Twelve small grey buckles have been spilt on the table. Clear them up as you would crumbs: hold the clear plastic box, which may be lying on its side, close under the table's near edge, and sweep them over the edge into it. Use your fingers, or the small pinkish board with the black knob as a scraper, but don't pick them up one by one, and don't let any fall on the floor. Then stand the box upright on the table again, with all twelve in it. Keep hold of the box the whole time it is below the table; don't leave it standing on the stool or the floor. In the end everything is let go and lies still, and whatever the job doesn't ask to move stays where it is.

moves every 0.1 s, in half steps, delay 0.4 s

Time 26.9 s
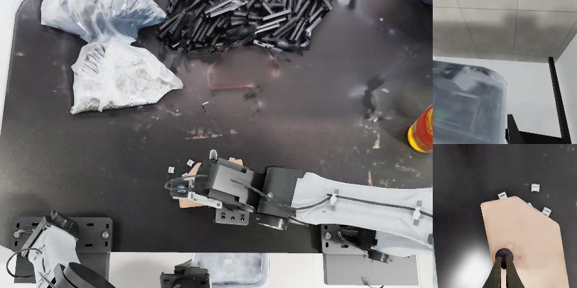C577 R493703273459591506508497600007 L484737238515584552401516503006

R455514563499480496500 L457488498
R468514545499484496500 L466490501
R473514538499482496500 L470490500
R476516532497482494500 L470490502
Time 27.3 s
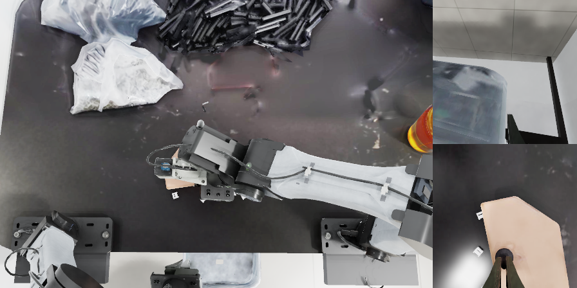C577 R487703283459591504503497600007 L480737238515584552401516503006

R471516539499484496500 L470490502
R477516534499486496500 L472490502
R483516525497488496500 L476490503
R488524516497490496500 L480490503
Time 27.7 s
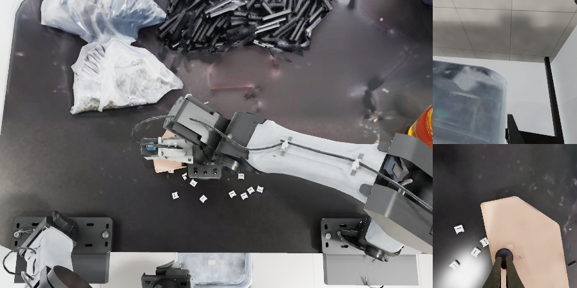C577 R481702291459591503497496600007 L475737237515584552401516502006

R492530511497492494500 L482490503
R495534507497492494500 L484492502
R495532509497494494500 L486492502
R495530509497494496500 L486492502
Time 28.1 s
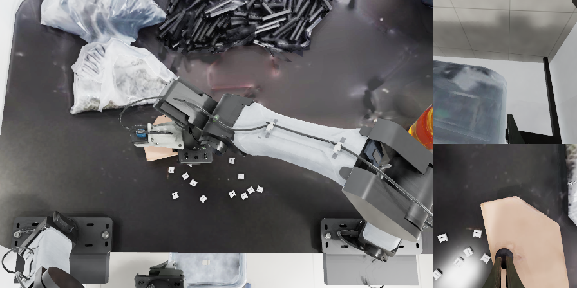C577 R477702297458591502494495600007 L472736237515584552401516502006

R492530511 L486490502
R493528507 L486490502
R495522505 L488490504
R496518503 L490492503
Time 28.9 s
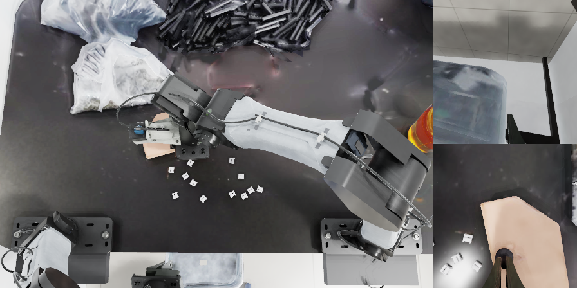C577 R476706299459591500492496600007 L471736237515584551401517502006

R500508500 L496500503
hold
hold
hold
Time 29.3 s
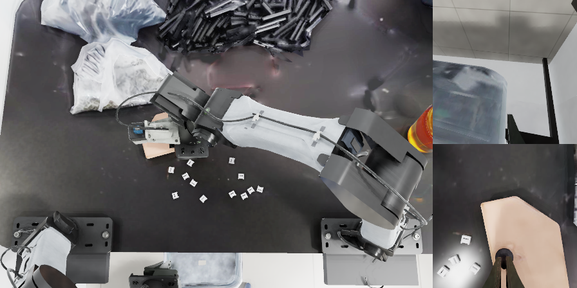C577 R476708299460592499491497600007 L470735237516585551402518501006

hold
hold
R495508497
R491516493
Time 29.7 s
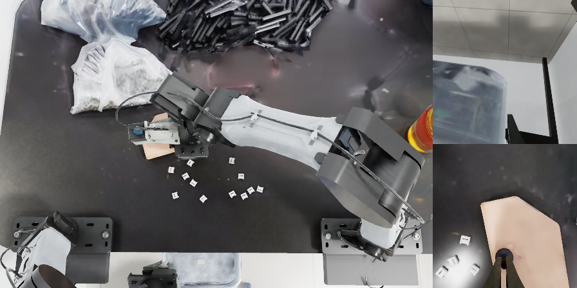C577 R476708299460592499490497599007 L470735238516585551402518501006

R495520491
R500520486
R505516481
R511520476
R517522465497502494500
R522520454497502492500
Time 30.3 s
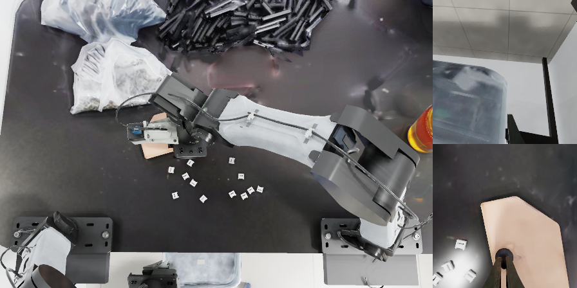C577 R474710300459591500490496599007 L470735238516585551402518501006

R526516442495502493500
R532516431495502491500
R537516420497502490500
R540516413497502490500
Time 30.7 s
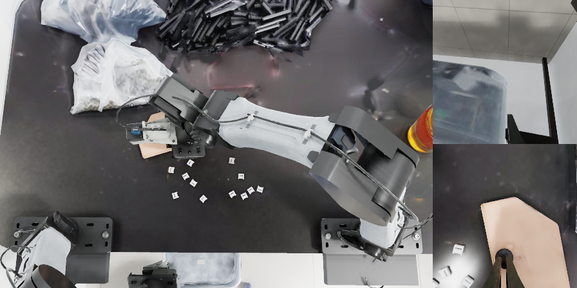C577 R473710299457590501491494599007 L470735238516585551402518501006

R544516411497504490500
R546516412497504490500
R546514416499506490500
R547514418499506490500
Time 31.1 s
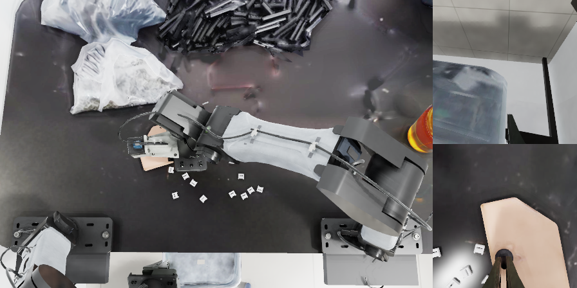C577 R475710292456590500490495599008 L470735238516585551402518501006

R545514419499506492500
R545514421499506492500
R545512423501508492500
R546512425501508492500
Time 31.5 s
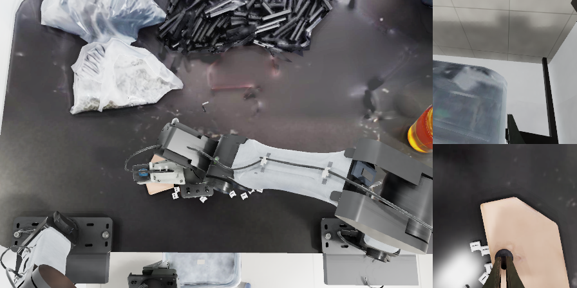C577 R478710278457590499488496599008 L470735238516585551402518501006

R546512427501520494500
R546512431501530494500
R545512433501546494500
R543512437501556494500
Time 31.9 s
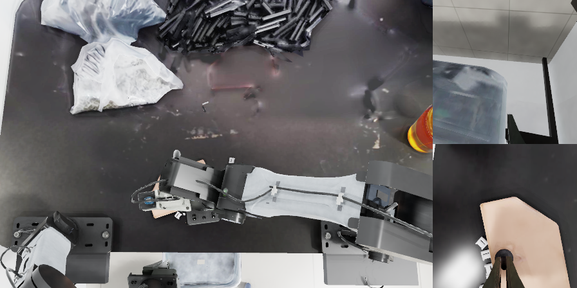C577 R481711265458591498488496599008 L470735238516585551402518501006

R537510446501552494500
R536508454501544496500
R531496465503532495500
R527482466503522495500
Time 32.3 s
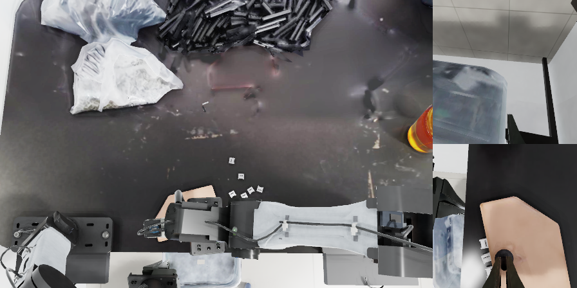C577 R484711252458591503500496600008 L470735238516585551402518501006

R521470479504514497500
R509458491505510503500
R501452520505510507500
R494448543505508509500
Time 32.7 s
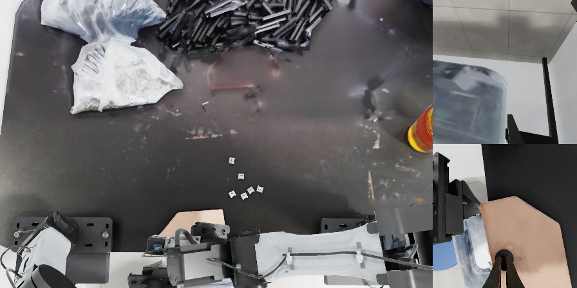C577 R487711244462592508514497599007 L470735238516585551402518501006

R504460558505506509500
R514470567505504507500
R530482570505500503500 L506500499
R545494576504496501500 L512500498
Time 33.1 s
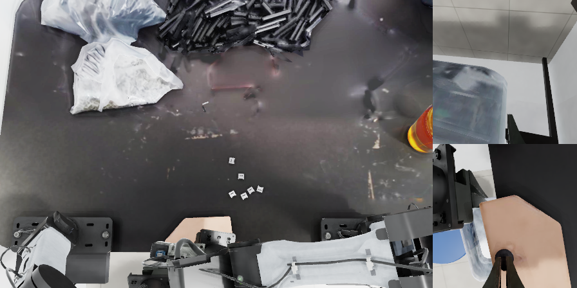C577 R488707243464593508517498599007 L470735238516585551402518501006

R546502564506496499500 L514500498
R543500560506494499500 L524500497
R543500562504492499500 L536500495
R547500572504494499500 L544500494
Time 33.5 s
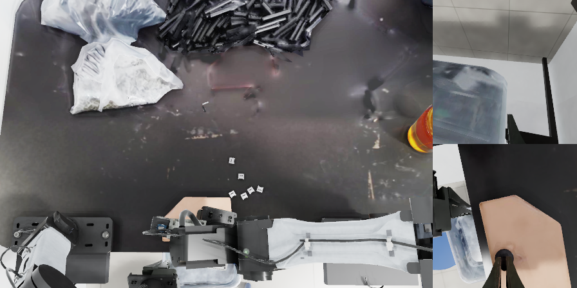C577 R489704256462592510521498598007 L470735238516585551402518501006

R547500574504494499500 L547500493
R547502570504492499500 L546504497
R548502568504490499500 L548506499
R537502543504490499500 L535506503504504501494
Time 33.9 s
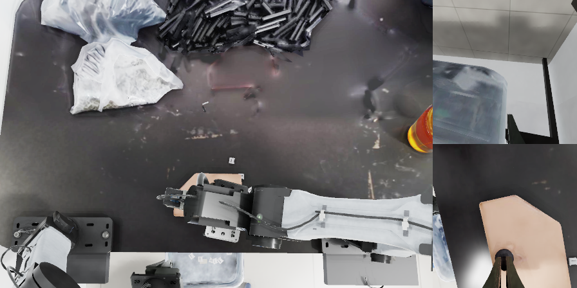C577 R495704268462592511522497597007 L473735237516585550402518500006

R536502541502490500500 L537506503506504501494
R539502547502490500500 L541506504506504501494
R545502562502492500500 L549506503506504501494
R541504559502492500500 L545506504506504501494
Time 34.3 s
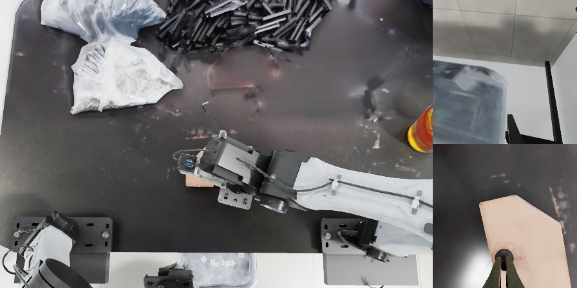C577 R500704282462592512523497597007 L480735236517586548402519499006

R533504546502490498500 L539508502507504503494
R525504535500490498500 L531508504507504503494
R518500528500490498500 L525508506507502503494
R511498523500492500500 L521508507507502503494
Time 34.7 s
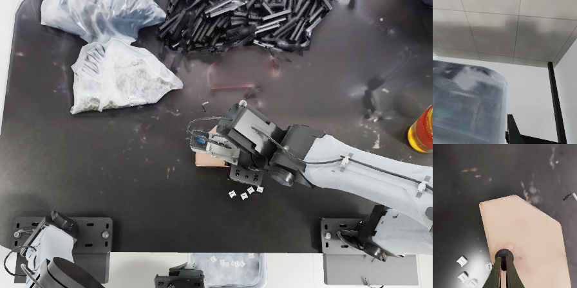C577 R506704293461591512523496597007 L486734236518586548402520500006

R508504515500494500500 L519508505507502503494
R507510507 L515508504507502503494
R507514505 L515508504507502503494
R505514507 L513508506
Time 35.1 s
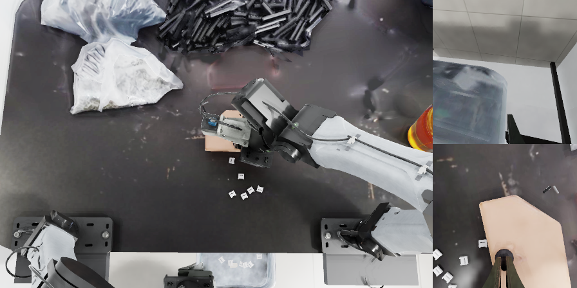C577 R509704298461592511521497598007 L489735236518586548402520501006

R509516505 L515508506
R509518505 L513508506
R508514501 L513508504
R509512495 L509508505
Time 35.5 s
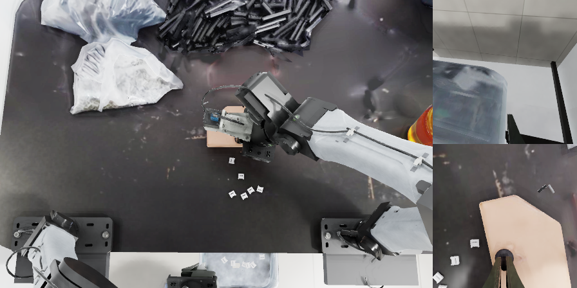C577 R510706301461591511519497598007 L490735236517586548402519501006

R509508493 L509508505
R507508493 L509508505
R509508493 L509510505
R507508491 L505506505
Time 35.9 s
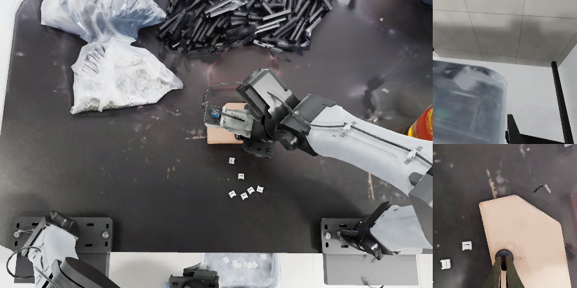C577 R510707303461591511519496598007 L491734236517586548402519501006

R509508491 L503504504
R509508491
R507506493
R504500497
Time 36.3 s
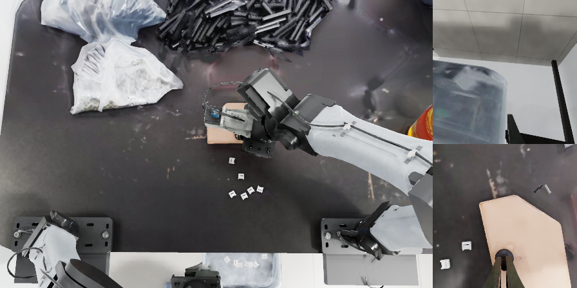C577 R510707303461591511519496598007 L492735236517585550402518502006

hold
hold
R502508498502502500500
R501518496500504500500
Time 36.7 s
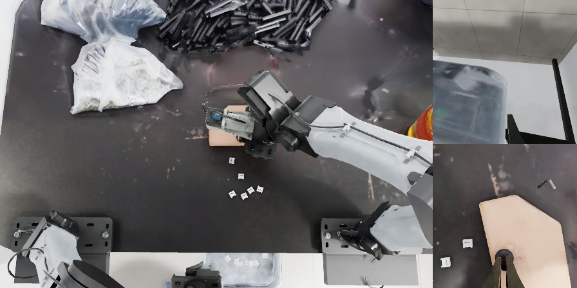C577 R511708302461592510519497598007 L492736237517585551402518502006

R501520494
R501520492
R500518488
R502518484
R502516473
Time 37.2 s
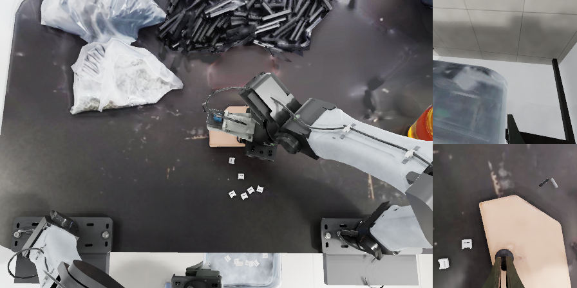C577 R511710302461591511519496598007 L492736237517585551402518502006

R503514465497504496500
R505514451497504494500
R508514442495504495500
R508514432495504493500
